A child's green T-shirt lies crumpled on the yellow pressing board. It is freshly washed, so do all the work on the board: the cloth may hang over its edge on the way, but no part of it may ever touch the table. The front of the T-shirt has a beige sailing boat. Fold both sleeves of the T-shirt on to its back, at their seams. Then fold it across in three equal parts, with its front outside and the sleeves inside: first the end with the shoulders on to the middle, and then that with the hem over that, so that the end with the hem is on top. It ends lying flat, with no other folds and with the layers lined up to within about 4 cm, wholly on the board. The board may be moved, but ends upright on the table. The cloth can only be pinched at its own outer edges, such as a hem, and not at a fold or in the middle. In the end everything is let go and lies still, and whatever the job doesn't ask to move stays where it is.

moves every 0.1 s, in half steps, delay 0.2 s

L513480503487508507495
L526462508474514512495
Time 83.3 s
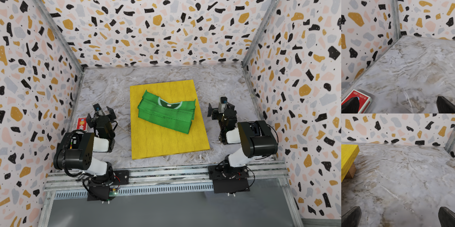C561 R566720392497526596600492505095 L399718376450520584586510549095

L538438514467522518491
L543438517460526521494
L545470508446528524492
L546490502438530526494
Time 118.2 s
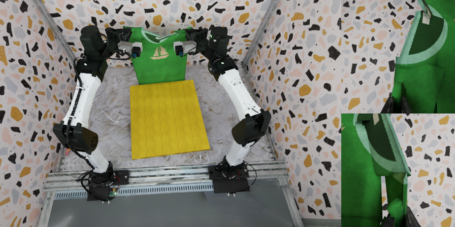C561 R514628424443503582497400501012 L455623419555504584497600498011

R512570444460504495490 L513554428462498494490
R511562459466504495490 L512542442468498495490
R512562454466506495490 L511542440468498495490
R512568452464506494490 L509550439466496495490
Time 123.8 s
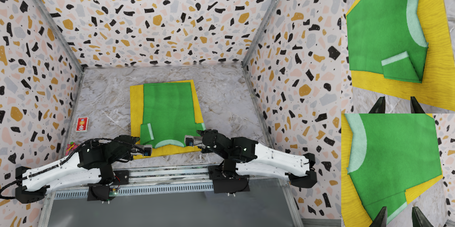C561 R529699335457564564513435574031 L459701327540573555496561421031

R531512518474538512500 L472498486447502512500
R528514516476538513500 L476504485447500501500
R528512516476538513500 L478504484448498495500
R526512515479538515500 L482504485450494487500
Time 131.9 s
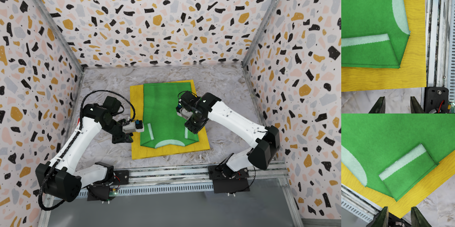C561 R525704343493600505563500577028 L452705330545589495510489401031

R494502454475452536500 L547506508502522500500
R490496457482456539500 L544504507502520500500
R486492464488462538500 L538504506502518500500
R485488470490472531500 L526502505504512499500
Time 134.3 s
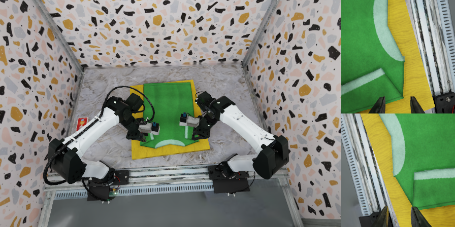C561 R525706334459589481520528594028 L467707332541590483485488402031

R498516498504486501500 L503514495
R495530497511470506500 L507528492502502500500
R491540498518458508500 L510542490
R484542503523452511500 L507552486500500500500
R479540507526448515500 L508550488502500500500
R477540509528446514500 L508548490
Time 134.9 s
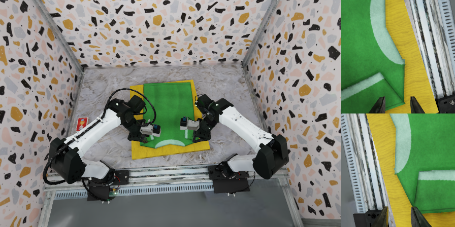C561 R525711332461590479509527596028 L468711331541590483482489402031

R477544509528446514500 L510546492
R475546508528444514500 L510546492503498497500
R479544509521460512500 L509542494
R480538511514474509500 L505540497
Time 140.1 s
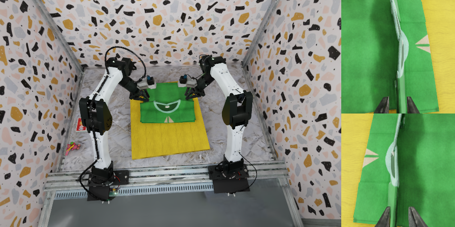C561 R518702389437576482486511598023 L468703385563576487498485401023

R509458557534510497500 L490458556530490508500
R511464557529512494500 L489464554525488509500
R516490570520516489507 L484494565518484515508
R521522575509520484507 L478528575508480517508
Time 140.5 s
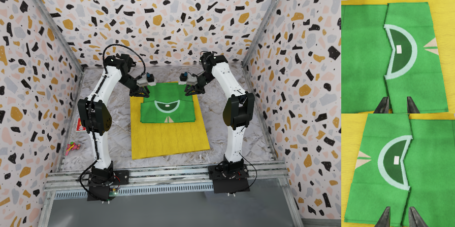C561 R517697394435576492487499599023 L468698391564576497499496400023

R523540585504522481500 L474548588504476520500
R525566595500524480500 L475568598500474520500
R527576594497526478500 L474574596499472523500
R526570590500526480500 L475566592498474521500
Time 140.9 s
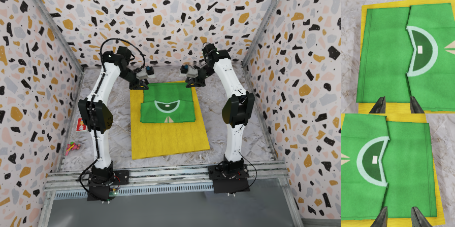C561 R519694405437577504495491599029 L467695401561578509507506400031

R523552567500520484500 L479552564498480517500
R521546557503518485500 L479548554499482515500
R518542551505516487500 L478550542499482515500
R518546553505516487500 L479550546501484512500
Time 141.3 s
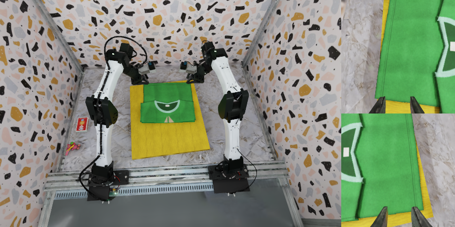C561 R521700416442580510504490599029 L465700414556581517517509402031

R516548554505514487500 L482550549503484512500
R515546550503514487500 L484550549503486512500
R516544544504512489500 L485546542502488510500
R515542538502510489500 L486542540504490509500
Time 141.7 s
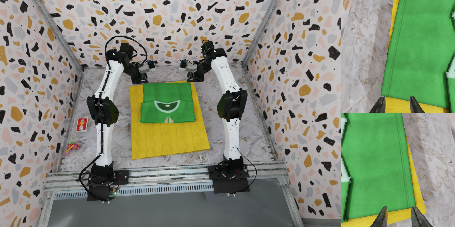C561 R522701421444582515509488599029 L463702418552583521522511403031

R515540538502510489500 L487540536504490509500
R515542538502510489500 L488540538504490509500
R514544534500510490500 L488544538502490508500
R514542528500508490500 L488544531500492508500
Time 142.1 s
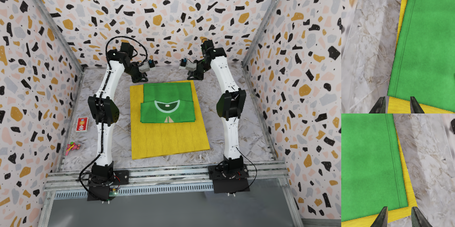C561 R522702424446582519512485598029 L463703421550583525525514404031

R511536524500508492500 L489542525500492508500
R511536520500506492500 L488538521500494508500
R510534518500506492500 L490534519499494506500
R512536516500504492500 L491534514497496507500
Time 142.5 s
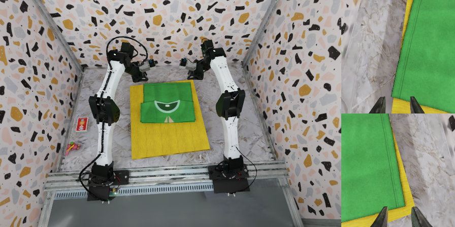C561 R523703426447582520514485598029 L463704423549583527527515405031

R512536516498504492500 L491534514497496507500
R509534512498504492500 L490534512497496507500
R506526509499504494500 L494526510
R503514505 L495512505
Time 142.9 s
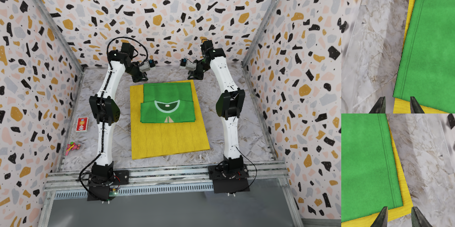C561 R524705427448583521515484598029 L462706424548583527528515405031

R500506502 L498506500
L500504498
L502502498
L502502498
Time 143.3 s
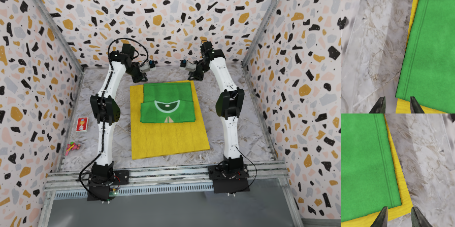C561 R524708429451584522516484597029 L461708426546584528529516406031

L502502498
R497498497
R497498497
hold
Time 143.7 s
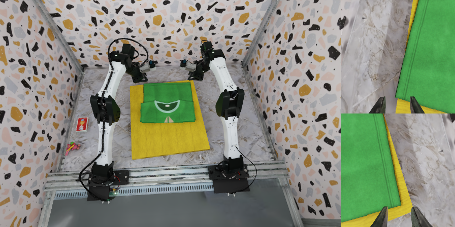C561 R524708429451584522516484597029 L461709426546584528529516406031

L502498498
L502496498
L502496498
L502496500
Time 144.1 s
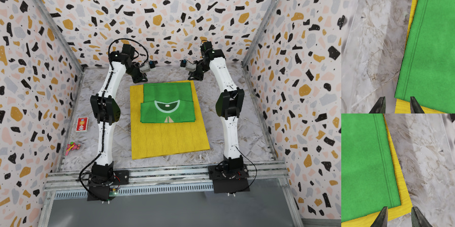C561 R524708429451584522516484597029 L461709425546585528529515405031

L502496500
L502496500
L502496500
L502496500
L502496500
R494526499494498501507 L507524503498500498506
R486554501490496502507 L511552504493498495506
R478580503488494503500 L516578507489496496500
R477594505486494503500 L518580508490496494500
R477576505491494504500 L517560513495496495500
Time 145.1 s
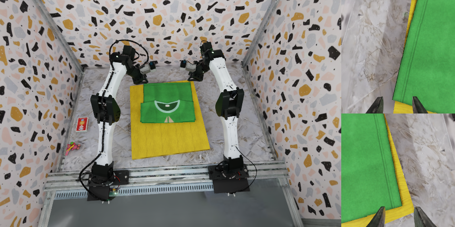C561 R524710428451585520516486598036 L461713425546585525529512405036

R475550508497496505500 L515550511
R477532507503496505500 L515542511
R478528503501496504464 L514532507501502496464
R480528500498496502464 L513526503499502496464
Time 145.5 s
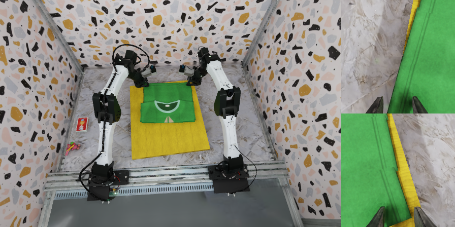C561 R523720429450585515516491598036 L462721426546586524532509406036

R483532496496496499481 L512528497498502498484
R484532491496494499481 L513524495496502499488
R484532491496494499481 L513524495496502499488
R483532489494494499490 L513524493496502499488
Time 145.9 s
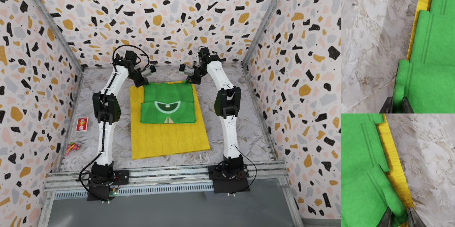C561 R523720431449584518517489598020 L462722427546585526533510406013

R484504491500488498490 L514496497500510500490
R485474495506482499490 L512466499504518499490
R483472498506482499490 L512466497504518499490
R485478495504486499490 L510472492502514500490
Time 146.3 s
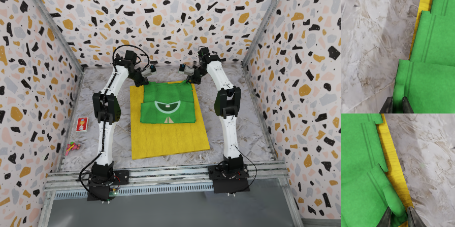C561 R523719431449584518516488598020 L462721428547585526532511406013

R489496488500490500490 L504484483498510500490
R491510488496492501490 L503488487500508502490
R492512492498494500490 L504490491502506502490
R491506496 L503492493502506502490
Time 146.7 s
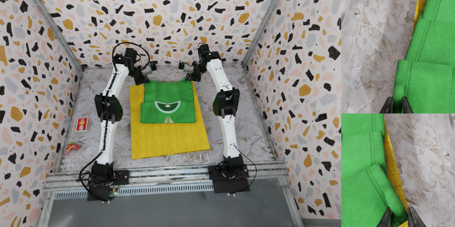C561 R522715431449584518512485598020 L463719429548584525528512405013

R491506498 L503490495
R491502498 L502484500
R494504499 L500484502
R498504500 L500484502
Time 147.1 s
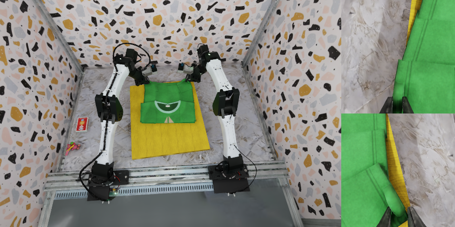C561 R521716431448584517510486599020 L463720428548585523526511404013

R500504500 L500488502
L500488502
L500488502
L500488502
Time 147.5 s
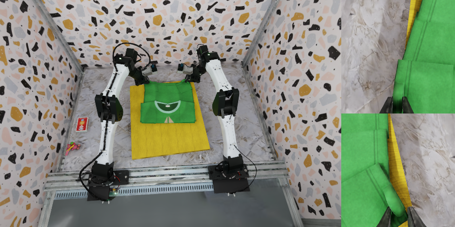C561 R521717430448584516509487599020 L463719428548585523525512404013

L500492502
L500494500
L500496500
hold
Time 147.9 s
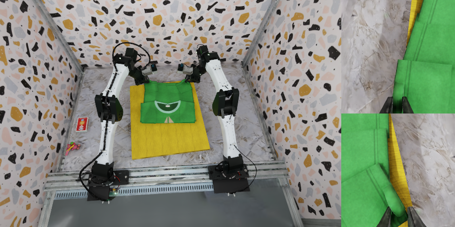C561 R521717430448584516509487599020 L463718428548584524525512404013

hold
L500496500
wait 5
R502520498494506499490
R501540494487512499490
R501534494490510500490
R502514500496508499514
R506512501499504494514
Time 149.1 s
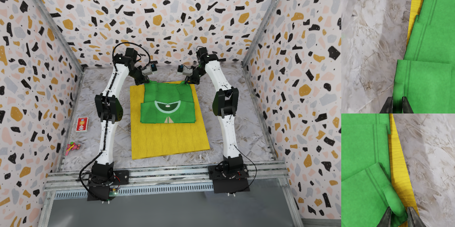C561 R520720429447584514511491599020 L463718428548584524525512404012

R508512498498504492513
R507512496496504493500
R509512494496504493500
R509512494496502493500
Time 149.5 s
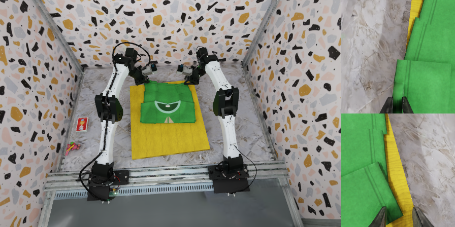C561 R519720430446583516513490599032 L463718428548584524525512404012

R522474489500502492500
R532438487502502491500
R532438487503502493500
R523442495505500497500
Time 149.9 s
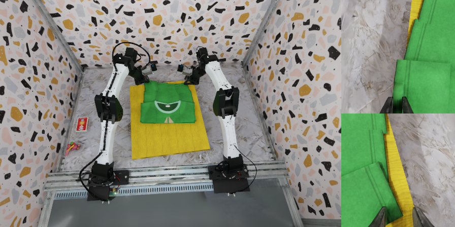C561 R520720430447583515514491599033 L463718428548584524525513404012

R514462497
R511462502506500501500
R510466506509500502500
R508464510509500504500
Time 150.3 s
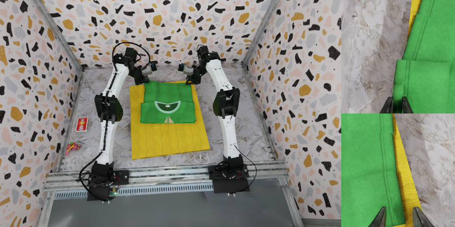C561 R522717427450586514514492599033 L463718428548584524525513404012

R507468511509500504500
R506470509509500504500
R500484502
R498488498
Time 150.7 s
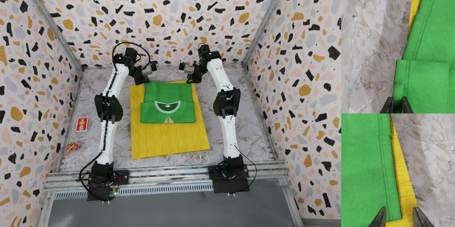C561 R523714428450585516514490599033 L463718428548584524525513404012

R495490497
R495494497
R496500499
R494502501
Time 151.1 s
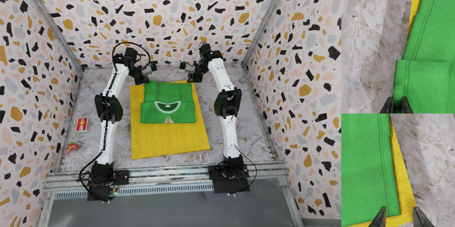C561 R524713428450585516514489598033 L463718428548584524525513404012

R496502501
hold
hold
hold
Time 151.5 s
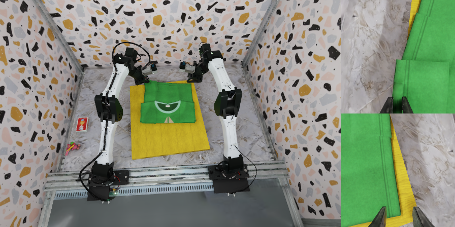C561 R523713428449585516514489598033 L463718428548584524525513404012

hold
R497518497498498498500
R495536495
R492552492496496499500
R490552494498496500500
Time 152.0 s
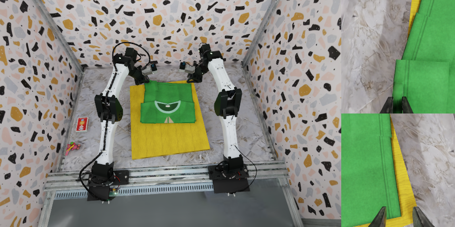C561 R523714428449585516514490599033 L463718428548584524525513404012

R491536504
R487524507
R487528507
R489528505
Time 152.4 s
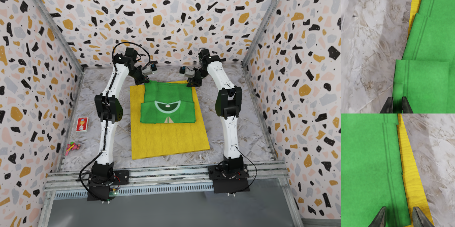C561 R524721426449585513513492599033 L463718428548584524525513404012

R490530502498498498467
R490530502498498498467
R493532495493498497486
R492532493493500497489
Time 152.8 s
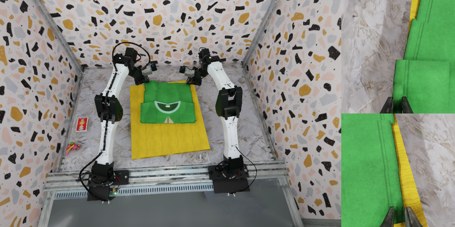C561 R523720428448584516513489599013 L463718428548584524525513404012

R492532493493500497489
R492530493493500497489
R496498499495496497490
R495468503495492497490
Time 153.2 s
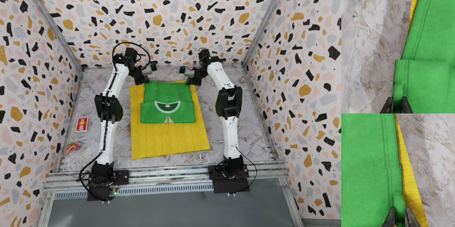C561 R523721428447584516513489599012 L463718428548584524525513404012

R497466505497492497490
R505476493495494497490
R509492477491498498490
R509500484493500497490
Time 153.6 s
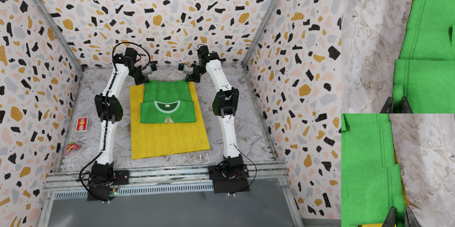C561 R521717431447583516510487599012 L463718428548584524525513404012

R506500490
R505492495
R504488499
R504488499
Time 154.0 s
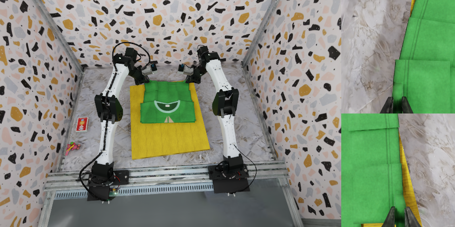C561 R521718429448584513509491599012 L463718428548584524525513404012

R504488499
R503488503
R503488503
R503488503
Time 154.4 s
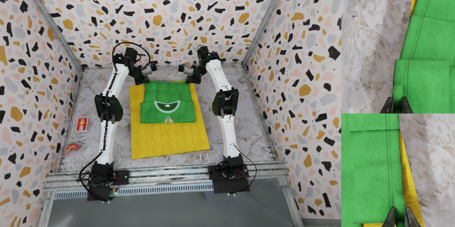C561 R522718428448585512509492599012 L463718428548584524525513404012

R503488503
R503488503
R503488503
R503488503
R502490502
R500492502
R500496502
R500504500
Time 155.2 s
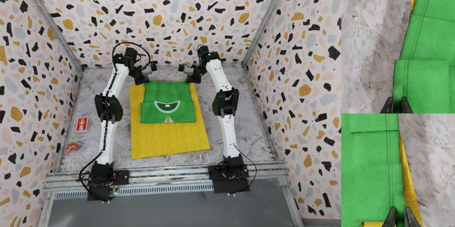C561 R522717428448585513509490599012 L463718428548584524525513404012

R500508500
R500508500
R500508500
R500508500
R500508500
R501490496502496500490 L499482496506506501490
R502470491506494501490 L498462492511512502490
R504452489510490500490 L497444488517518502490
R503434485515490501490 L497430486521520502490
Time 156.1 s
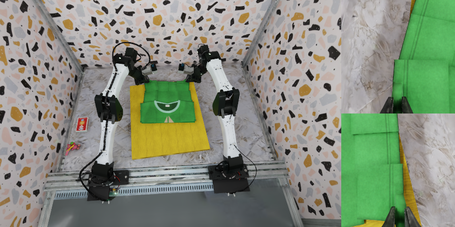C561 R522716428448584514508489599012 L463717428548584524524513404012

R502400465518486500490 L497402468525528503490
R502376446520482500490 L495384448526534507490
R503370420524486499490 L494386419518528506490
R503384401528490498490 L494396401509518504490
